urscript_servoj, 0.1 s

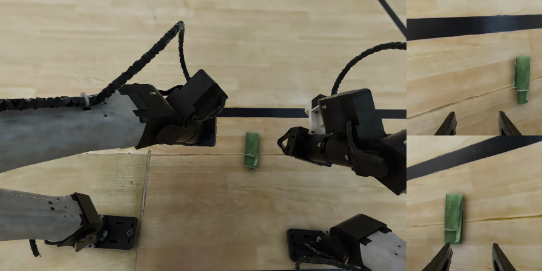R joints 26 55 34 -38 1 34, 220 -178 103, 47 21 -86, -8 -96 -28, 47. L joints -50 80 49 -30 -7 -45, 233 39 101, 41 -29 -86, -10 -96 28, 47. Camera -25 42 562, 48 -1 -88, 6 -100 4
servoj([0.4459, 0.9547, 0.5920, -0.6666, 0.0169, 0.5882]) # right
rq_move(127) # right
servoj([-0.8648, 1.4002, 0.8620, -0.5199, -0.1212, -0.7917]) # left
rq_move(125) # left

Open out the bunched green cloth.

servoj([0.4963, 0.9569, 0.5468, -0.5695, 0.0509, 0.6688]) # right
rq_move(146) # right
servoj([-0.9068, 1.4522, 0.8502, -0.4014, -0.1671, -0.8543]) # left
rq_move(146) # left
